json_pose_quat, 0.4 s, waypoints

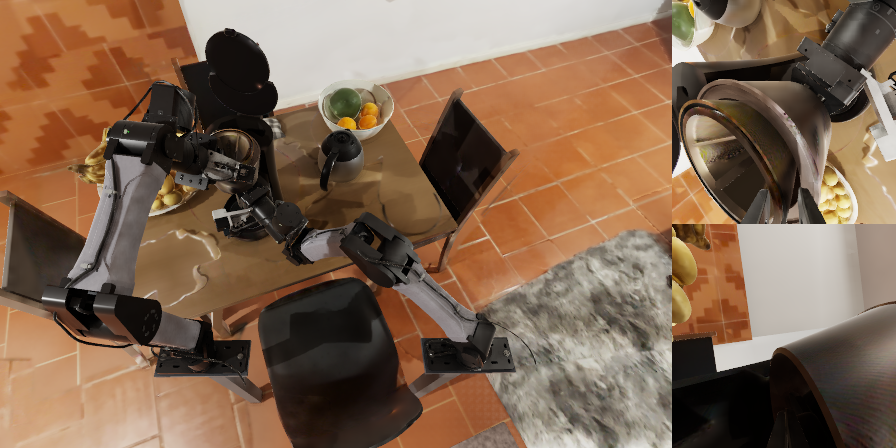R 383 247 190, 67 66 34, -25 -24 94, 0. L 323 253 297, 53 -15 -83, -80 24 -55, 21. Camera -186 19 885, 53 -2 -85, -1 -100 2
{"right": {"position": [0.383, 0.247, 0.190], "rotation": [0.318, 0.217, 0.530, 0.756], "gripper": 0.000}, "left": {"position": [0.323, 0.253, 0.297], "rotation": [0.175, -0.570, 0.769, -0.229], "gripper": 0.021}}

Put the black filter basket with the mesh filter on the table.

{"right": {"position": [0.383, 0.247, 0.191]}, "left": {"rotation": [0.175, -0.570, 0.769, -0.230], "gripper": 0.000}}
